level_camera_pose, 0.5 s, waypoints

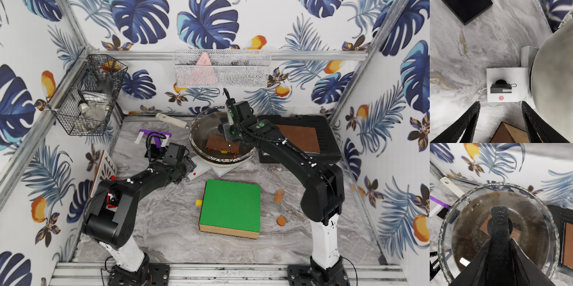R 64 672 615, -27 66 70, 94 1 34, 32. L -116 827 516, 20 81 55, 71 -51 50, 64. Camera 902, 1 78 62, 100 -1 0
R516668404473566570594501534032 L471707379520581555571449550064

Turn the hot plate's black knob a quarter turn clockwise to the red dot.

R515673405476569568594500534000 L472715385519581555570450550064
